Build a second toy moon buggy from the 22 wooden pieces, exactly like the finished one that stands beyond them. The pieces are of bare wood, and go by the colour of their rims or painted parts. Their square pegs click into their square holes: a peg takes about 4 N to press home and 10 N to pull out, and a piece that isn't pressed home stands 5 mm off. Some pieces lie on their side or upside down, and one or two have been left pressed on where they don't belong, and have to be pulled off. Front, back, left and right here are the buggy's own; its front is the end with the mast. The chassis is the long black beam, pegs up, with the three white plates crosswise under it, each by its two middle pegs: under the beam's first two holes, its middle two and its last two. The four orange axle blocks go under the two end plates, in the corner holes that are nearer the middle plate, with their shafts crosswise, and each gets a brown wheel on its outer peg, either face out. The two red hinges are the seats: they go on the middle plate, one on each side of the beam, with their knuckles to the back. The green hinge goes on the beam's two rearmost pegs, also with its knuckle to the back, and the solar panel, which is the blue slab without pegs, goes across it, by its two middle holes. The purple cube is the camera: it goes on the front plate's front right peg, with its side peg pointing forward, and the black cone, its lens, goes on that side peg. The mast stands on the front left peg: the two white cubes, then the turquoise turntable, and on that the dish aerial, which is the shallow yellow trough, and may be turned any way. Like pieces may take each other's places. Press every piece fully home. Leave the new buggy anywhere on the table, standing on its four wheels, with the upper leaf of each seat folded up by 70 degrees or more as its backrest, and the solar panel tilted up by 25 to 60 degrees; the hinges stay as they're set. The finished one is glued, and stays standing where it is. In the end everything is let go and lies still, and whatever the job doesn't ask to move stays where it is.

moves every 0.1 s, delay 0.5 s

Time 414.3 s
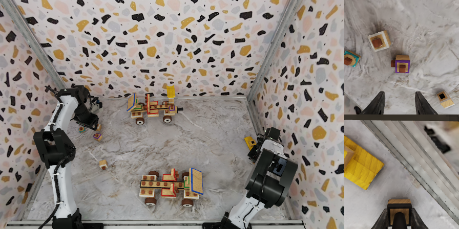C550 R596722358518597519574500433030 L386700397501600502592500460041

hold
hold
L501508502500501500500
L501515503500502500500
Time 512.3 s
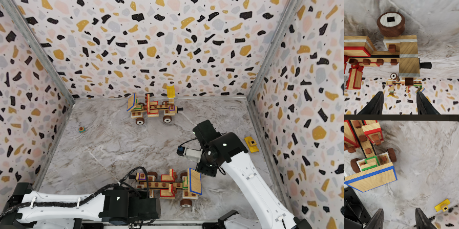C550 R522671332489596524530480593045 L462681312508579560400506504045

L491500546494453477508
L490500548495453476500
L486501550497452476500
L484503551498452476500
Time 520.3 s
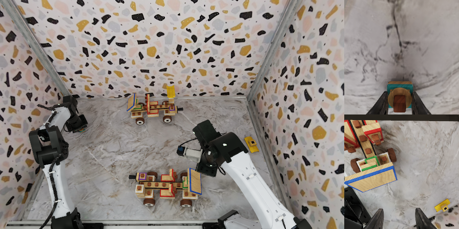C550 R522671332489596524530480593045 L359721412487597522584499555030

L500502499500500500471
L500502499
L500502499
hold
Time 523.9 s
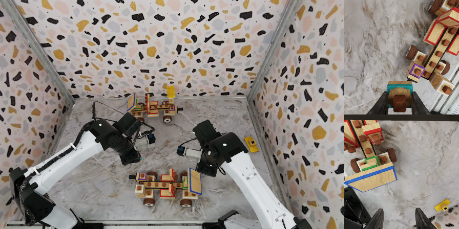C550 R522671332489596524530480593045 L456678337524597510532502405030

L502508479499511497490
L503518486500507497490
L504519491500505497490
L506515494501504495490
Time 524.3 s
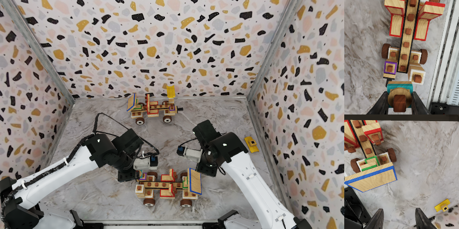C550 R522671332489596524530480593045 L457679323525597503507502400030

L508503498502503494490
L509495498502502494490
L507493497501502495490
L506494496500502496490
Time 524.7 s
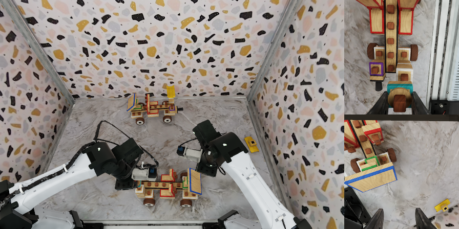C550 R522671332489596524530480593045 L455687318523597499500499400030

L505494495500502497490
L504494495500502497490
L504494495500502497490
L503494497
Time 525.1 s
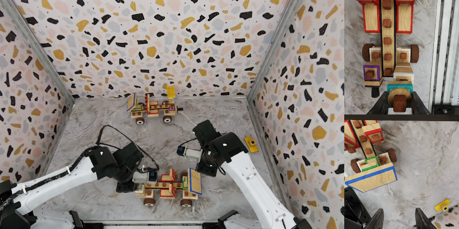C550 R522671332489596524530480593045 L456689319525597501499501400030

L502496498
L501498499
hold
hold
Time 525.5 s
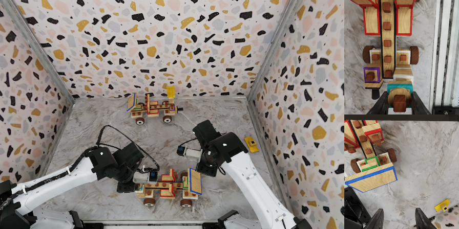C550 R522671332489596524530480593045 L457688318527596501498501400030

hold
hold
hold
L499501501500500501490
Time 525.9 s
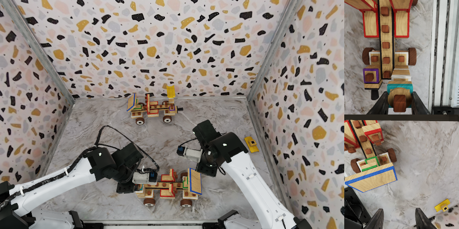C550 R522671332489596524530480593045 L457688317528596500497501400030

L498502500499500502490
L498502500
L498502500
L498502500
L499502500
L499502500
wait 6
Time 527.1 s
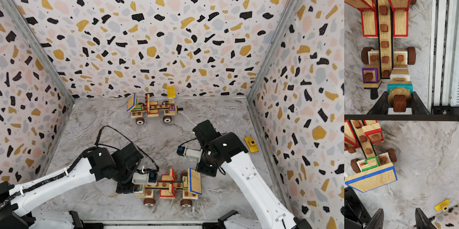C550 R522671332489596524530480593045 L457688317527596499497500400030

L500499501
hold
hold
hold
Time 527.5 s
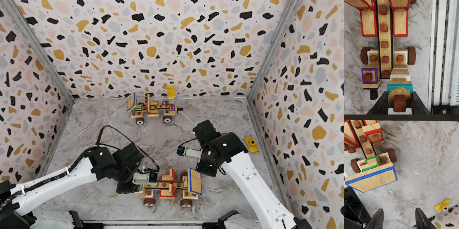C550 R522671332489596524530480593045 L457688317527596499497500400030

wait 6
L500507501499500503490
L500515501497500505490
L500514501497500505490
L500508501498500503490
L500502501
L499503500
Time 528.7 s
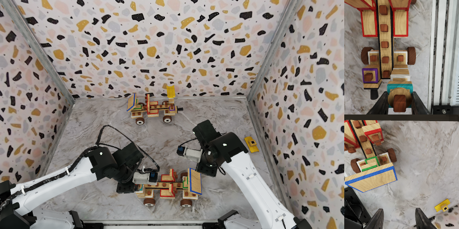C550 R522671332489596524530480593045 L457688317526596499497500400030

L497507499
L494510498499500503490
L490515496498500505490
L486520494498500506490
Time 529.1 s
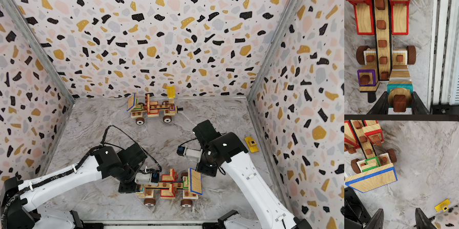C550 R522671332489596524530480593045 L458690317523597496497497400030

L484522493498500507490
L482522492497500508490
L482520491497500509490
L481520491496500510490
L486514494498500507490
L491508497499499503490
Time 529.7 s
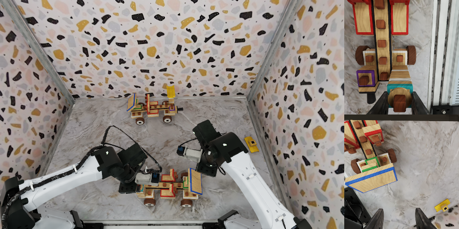C550 R522671332489596524530480593045 L458692317524597497497498400030

L495502498500500502490
L497497499501500500490
L497497499
L497497499
L497497499
L497497499
L497498499
L497498499
L497498499
L497498499
L497498499
L498498499
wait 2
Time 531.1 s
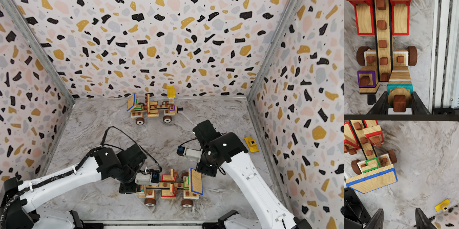C550 R522671332489596524530480593045 L458692318525597498497498400030

hold
hold
R503500506500506500514 L501502499
R505501512500511499514 L501503499
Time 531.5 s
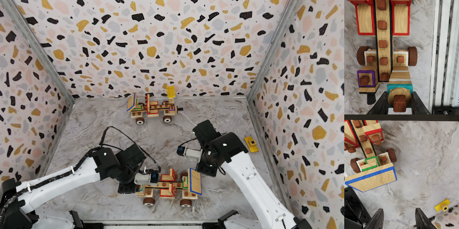C550 R522671332489596524530480593045 L457691318524597499497499400030

R512503525502523499508 L501503499499500499516
R517503536504533498500 L502503500499500499516
R524501546508543497500 L500494500499500499514
R527500551510549497500 L499486500
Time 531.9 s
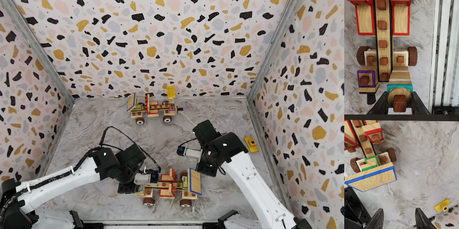C550 R522671332489596524530480593051 L457691317524597499497499400030

R532500554513553497500 L496470500
R536500554515554497500 L496456501
R539499552518555497500 L498461501504502500500
R541499550520555497500 L499474498507504503500
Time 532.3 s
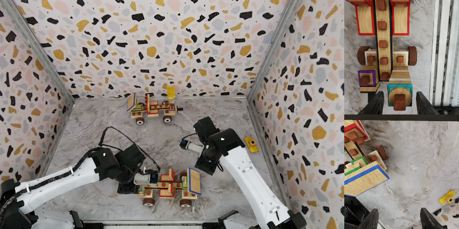C550 R526674339498597524553480583059 L457691317524597499497499400045

R543499548522554497500 L499491498509505506500
R546499547524554496500 L501498500510504506500
R548499545526554496500 L502499505510502504500
R550499544527553495500 L503498507509501502500
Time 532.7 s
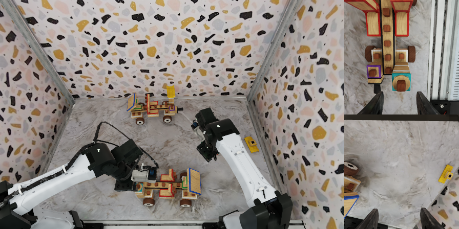C550 R536677353516595528585472545059 L457679318527596501497502400045

R552500541529552494500 L503499507507500501500
R554501538531552493500 L504500507505500500500
R555503534533551492500 L504500507504499500500
R556503532534550491500 L504501506503499500500
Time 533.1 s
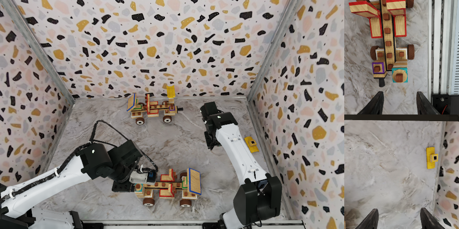C550 R548680365535589529594466492059 L456677316523597506491508401045

R557506529536549489500 L504501506
R558509526537548488500 L504501505
R549520520533540488500 L504501503
R541531514528533488500 L503502502
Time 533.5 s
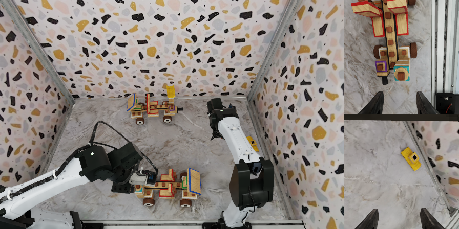C550 R563685374553581525575469441059 L456677316522597510490512401045

R527539507519521490500 L502502501
R518543502512513492500 L501502501
R513533501509507493500
R513522503508505494500
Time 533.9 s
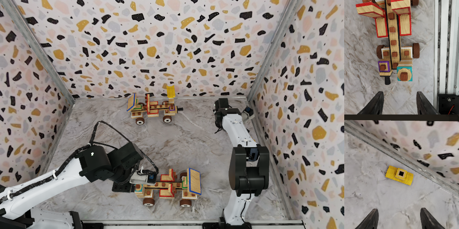C550 R578692381569571518538486409059 L457676317523597512491515402045

R512509504506504494500
R511502503504503494500
R509499500502503494500
R508500498501503494500
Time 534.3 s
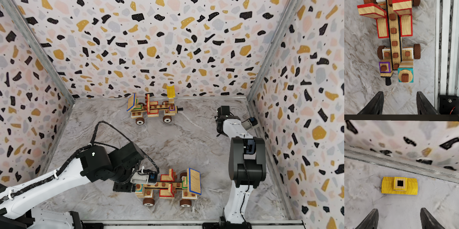C550 R583707382574566514523495403059 L457677318522597512491515402045

R508500496500503495500
R507501495499503495500
R506501495499502496500
R504501497499502497500
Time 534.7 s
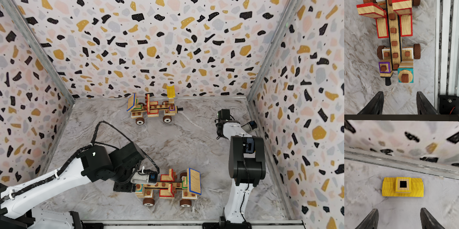C550 R584709384574565517522501402059 L457677318522597512491515402045

R503500498
hold
hold
hold
